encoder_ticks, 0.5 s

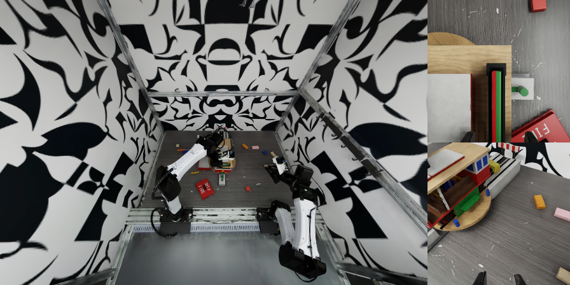R joints -22 33 40 -48 -47 -31, 214 -260 241, 75 48 -46, 53 -85 0, 20. L joints -38 100 96 -69 19 50, 259 25 209, -2 -42 -91, -100 3 0, 38. Camera -116 79 904, 62 -1 -78, -1 -100 1
1800,2425,2505,1505,1517,1690,20,1612,3184,3141,1259,2265,2621,38

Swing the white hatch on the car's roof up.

1800,2425,2505,1505,1517,1690,20,1619,3189,3195,1198,2262,2619,39
